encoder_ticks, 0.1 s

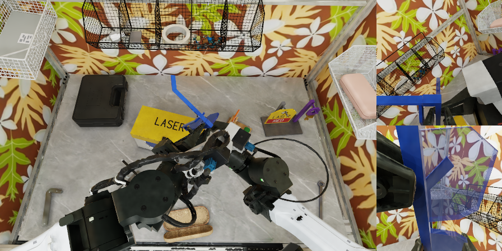R joints 35 76 42 56 -19 2, 300 -24 384, 52 77 36, 81 -59 9, 38. L joints -66 79 85 -15 -36 25, 254 -34 446, 85 -51 -11, -49 -72 -49, 11. Camera 66 -2 834, 46 -1 -89, 1 -100 1
2446,2909,2525,2683,1829,2070,38,1292,2944,3021,1878,1643,2335,11

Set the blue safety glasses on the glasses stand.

2445,2909,2526,2682,1829,2070,26,1292,2944,3021,1878,1644,2335,0
